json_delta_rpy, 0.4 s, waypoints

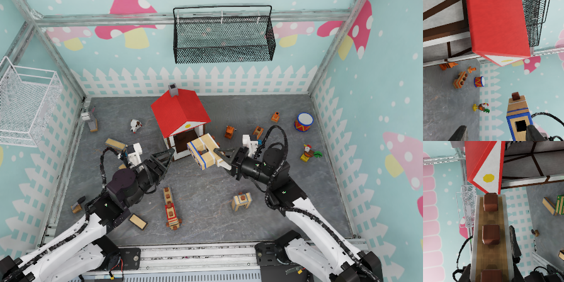R 259 -71 288, 49 86 -12, -12 -7 -99, 31. L 272 82 261, 78 -62 -11, -4 -22 97, 52. Camera -105 -27 986, 51 -3 -86, -3 -100 2

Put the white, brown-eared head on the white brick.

{"right": {"position": {"x": -1.0, "y": -0.2, "z": -3.0}, "rotation": {"roll": -0.4, "pitch": 0.2, "yaw": 0.4}, "grip": 0.00}, "left": {"position": {"x": 30.1, "y": 31.7, "z": -55.5}, "rotation": {"roll": 17.8, "pitch": -1.1, "yaw": 0.3}, "grip": 0.56}}
